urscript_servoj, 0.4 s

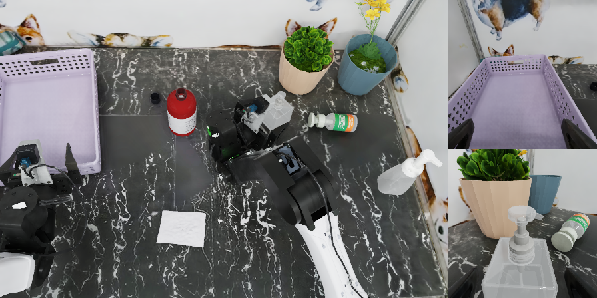R joints 28 144 80 45 79 19, 515 -209 42, 64 -76 -6, -76 -64 0, 93. L joints -7 85 13 63 -14 2, 365 303 135, 98 14 -14, 13 -99 -7, 93. Camera -4 2 858, 45 -9 -89, -5 -100 7
servoj([0.4825, 2.5094, 1.4038, 0.7852, 1.3746, 0.3358]) # right
rq_move(0) # right
servoj([-0.1209, 1.4780, 0.2191, 1.1078, -0.2496, 0.0293]) # left
rq_move(0) # left

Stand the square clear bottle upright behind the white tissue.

servoj([0.4738, 2.5084, 1.4019, 0.8042, 1.3553, 0.3183]) # right
